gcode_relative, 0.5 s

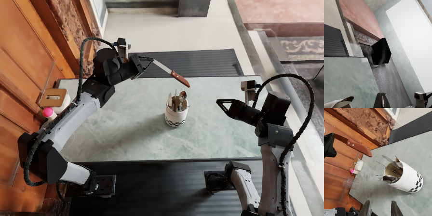R 231 -235 308, 69 65 -33, 26 -65 -72, 26. L 385 27 380, 58 -80 -12, -36 -39 85, 2. Camera -132 10 892, 51 -3 -86, -4 -100 1

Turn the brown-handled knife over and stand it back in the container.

T1 G91 G1 X31.9 Y1.1 Z44.6 A7.5 B2.5 C1.3 S55.8
T2 G91 G1 X-14.1 Y6.8 Z-22.1 A-12.3 B8.7 C6.9 S0.0
